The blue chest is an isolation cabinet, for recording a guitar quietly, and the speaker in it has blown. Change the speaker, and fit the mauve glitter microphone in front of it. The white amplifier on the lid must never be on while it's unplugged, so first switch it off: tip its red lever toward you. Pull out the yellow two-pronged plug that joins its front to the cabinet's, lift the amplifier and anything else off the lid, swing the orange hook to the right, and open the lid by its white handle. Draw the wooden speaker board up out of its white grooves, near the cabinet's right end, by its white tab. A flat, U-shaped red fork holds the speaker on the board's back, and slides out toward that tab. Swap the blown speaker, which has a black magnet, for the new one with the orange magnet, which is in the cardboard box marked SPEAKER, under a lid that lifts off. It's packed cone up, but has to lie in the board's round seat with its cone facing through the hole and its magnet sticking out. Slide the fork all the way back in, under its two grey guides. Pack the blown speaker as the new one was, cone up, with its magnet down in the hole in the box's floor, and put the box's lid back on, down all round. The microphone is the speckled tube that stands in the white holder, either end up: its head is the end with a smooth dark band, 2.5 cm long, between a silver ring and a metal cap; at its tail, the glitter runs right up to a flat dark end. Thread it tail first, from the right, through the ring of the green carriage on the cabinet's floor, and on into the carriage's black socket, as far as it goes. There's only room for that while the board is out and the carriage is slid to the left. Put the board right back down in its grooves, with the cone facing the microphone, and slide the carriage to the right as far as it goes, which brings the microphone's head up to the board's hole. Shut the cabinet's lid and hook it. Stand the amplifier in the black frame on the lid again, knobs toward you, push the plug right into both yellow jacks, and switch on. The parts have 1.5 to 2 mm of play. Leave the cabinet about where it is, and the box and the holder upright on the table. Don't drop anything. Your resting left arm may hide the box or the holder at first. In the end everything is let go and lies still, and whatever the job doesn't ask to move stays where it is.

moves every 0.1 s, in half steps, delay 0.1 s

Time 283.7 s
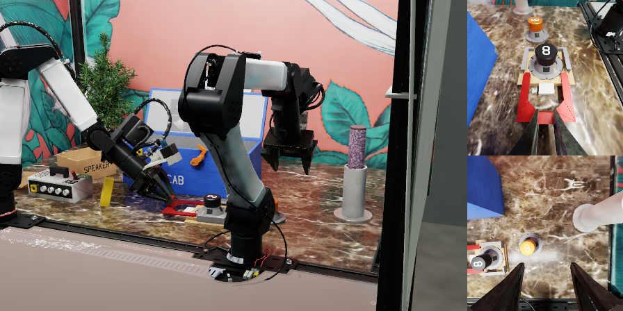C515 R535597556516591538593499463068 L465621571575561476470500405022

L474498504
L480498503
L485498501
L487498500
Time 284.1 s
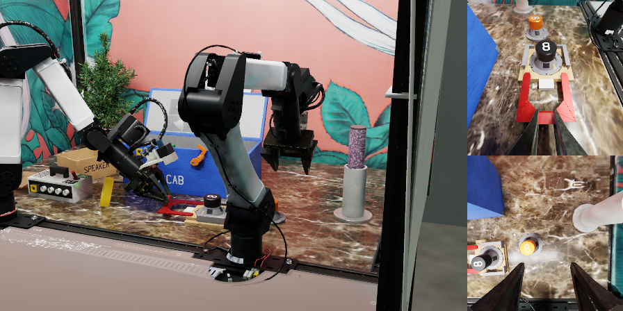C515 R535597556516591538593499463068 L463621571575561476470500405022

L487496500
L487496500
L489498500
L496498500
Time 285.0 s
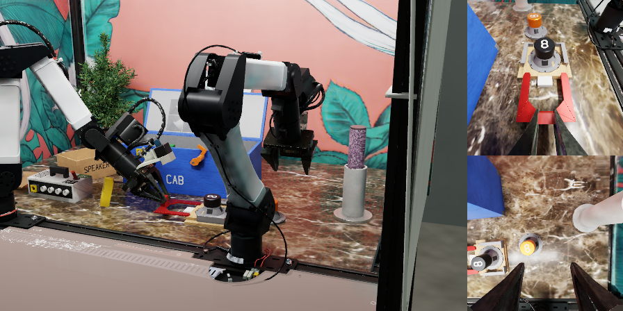C515 R535597556516591538593499463068 L461621571574562476470499405022

R398518502489504506500
R397522494488510507500
R404526489488516502500
R410526487491518499500
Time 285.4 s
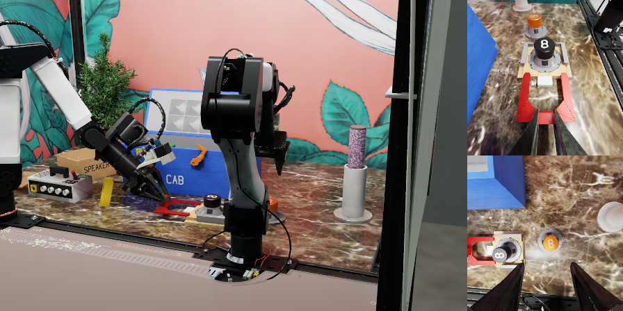C515 R515599558510593536596501471068 L461621571574562476470499405022

R411524491494518496500
R416524493498520494500
R419524496504524494500
R421524500511526494500
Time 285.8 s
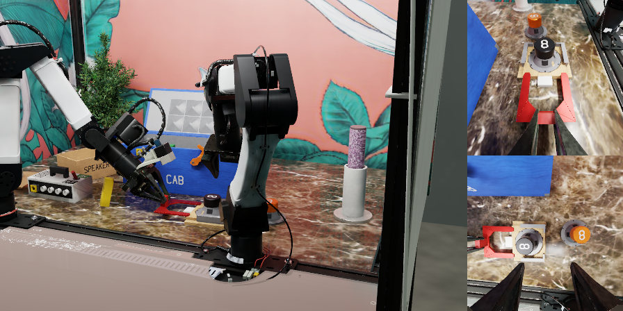C515 R497603557510594534596499473068 L461621571574562476470499405022

R447534513512526493500
R471546526513524495500
R497534525511522496500
R503514520510514498500
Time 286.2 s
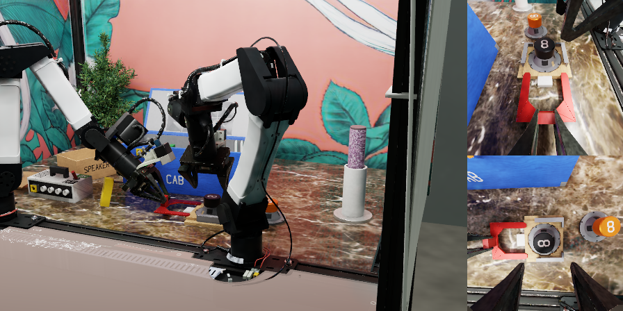C515 R489610558514593535594498466068 L461621571574562476470499405022

R502498516510508498500
R504498511505506496500
R507498506504504494500
R508500504502504495500
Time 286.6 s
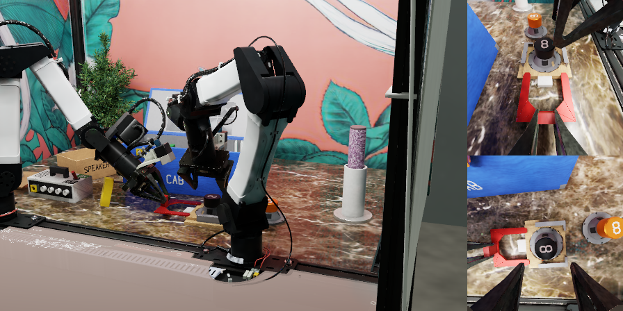C515 R488610560514592538593500464068 L461621571574562476470499405022

R505500502
hold
hold
hold
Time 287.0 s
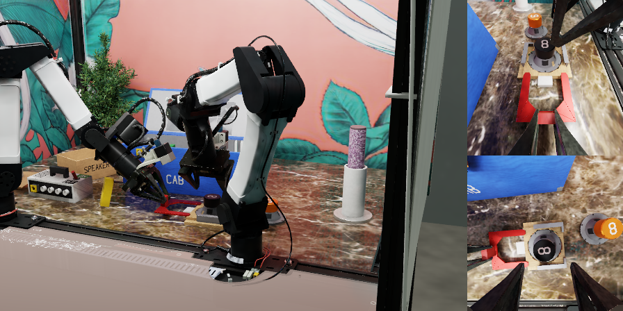C515 R489610560516591538593499463068 L461621571574562476470499405022

hold
hold
R498512507
R499524515
R499532520500498500500
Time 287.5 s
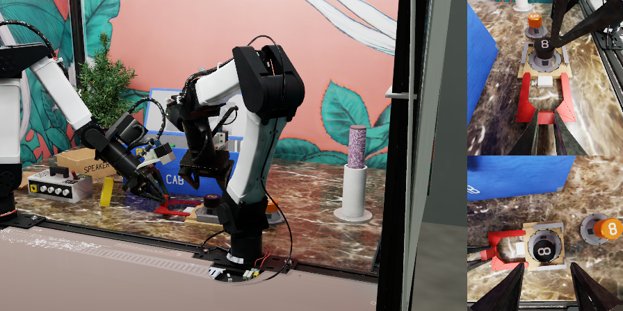C515 R489611561517591538593499462068 L461621571574562476470499405022

R501532521
R501520519
R500516517
R500516513
